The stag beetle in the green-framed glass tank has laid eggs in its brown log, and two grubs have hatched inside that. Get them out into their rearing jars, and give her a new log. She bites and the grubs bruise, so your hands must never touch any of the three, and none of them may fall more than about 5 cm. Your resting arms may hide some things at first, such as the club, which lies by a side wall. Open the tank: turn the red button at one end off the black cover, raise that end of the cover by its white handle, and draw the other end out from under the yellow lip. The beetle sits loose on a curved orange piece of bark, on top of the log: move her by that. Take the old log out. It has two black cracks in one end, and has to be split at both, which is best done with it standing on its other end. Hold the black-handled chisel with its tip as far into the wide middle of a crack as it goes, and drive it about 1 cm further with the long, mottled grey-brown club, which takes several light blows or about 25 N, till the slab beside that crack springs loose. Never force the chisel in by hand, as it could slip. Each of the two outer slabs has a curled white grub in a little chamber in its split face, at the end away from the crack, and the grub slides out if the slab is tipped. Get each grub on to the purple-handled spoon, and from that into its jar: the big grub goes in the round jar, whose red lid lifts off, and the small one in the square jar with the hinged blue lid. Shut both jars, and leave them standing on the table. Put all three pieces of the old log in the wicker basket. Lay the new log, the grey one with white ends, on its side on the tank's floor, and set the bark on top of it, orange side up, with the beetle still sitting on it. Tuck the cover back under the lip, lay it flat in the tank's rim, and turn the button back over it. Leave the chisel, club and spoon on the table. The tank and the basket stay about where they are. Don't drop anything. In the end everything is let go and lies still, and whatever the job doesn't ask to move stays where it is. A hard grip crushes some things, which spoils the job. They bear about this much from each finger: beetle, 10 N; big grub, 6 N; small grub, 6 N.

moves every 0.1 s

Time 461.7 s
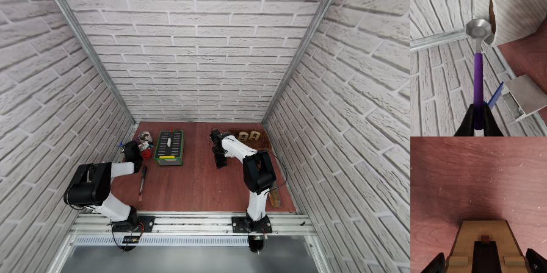C551 R525688351497600504519504402094 L378670373442528576499594465011

hold
hold
hold
hold
R500499500501500500495
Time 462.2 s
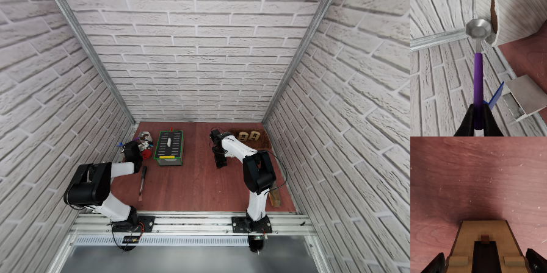C551 R525688351497600504519504402094 L378670373442528576499594465011

R500499500500500500495
R500499500500500500490
R500499500500500500490
R500499500501500500490
R500499500501500500490
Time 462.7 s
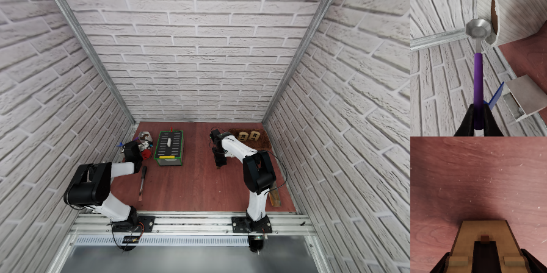C551 R525688351497600504519504402077 L378670373442528576499594466011

R500499500500500500490
R500499500501500500490
R500499500500500500490
R500499500500500500495
R500499500500500500495
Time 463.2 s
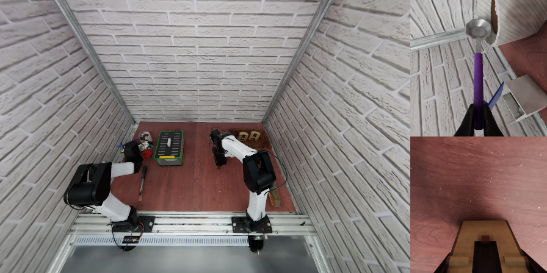C551 R525688351497600504519504402072 L378670373442528576499594466011

R500499500500500500495 L501490497501498493500
R500499500500500500505 L501480493502496487500
R500485500 L502476490502495481500
R500471500 L502474489504494477500
R506458505502496500500 L503486488502494475500
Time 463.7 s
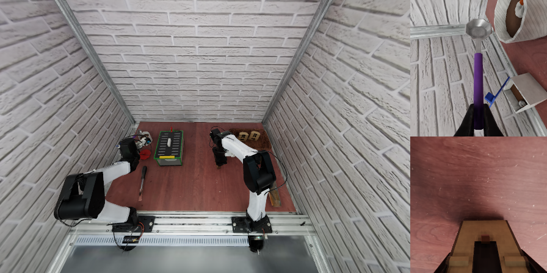C551 R525685351498600503519503402072 L379662370442533575517594472011

R512451510504493500500 L504500486500495474500
R514460507504493499500 L504507488498497479500
R524463510505489498500 L503505488499497479500
R533464514507486498500 L501499489500497478500
R532466516508486498500 L501493491502497481500
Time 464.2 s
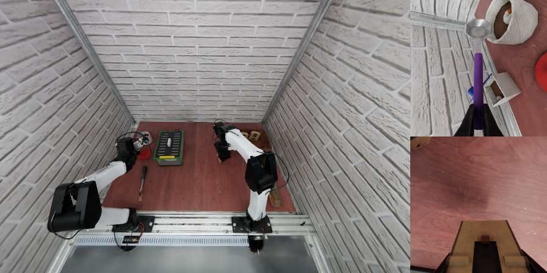C551 R530675355498600504531505405072 L380665365449547572542587473011

R534462520510484498500 L502490491503497480500
R533460521511481497500 L504492489503497479500
R529463519510482498500 L503494490502498481500
R533463520511482497500 L503493488502497480500
R535463520511480497500 L505494486503496478500
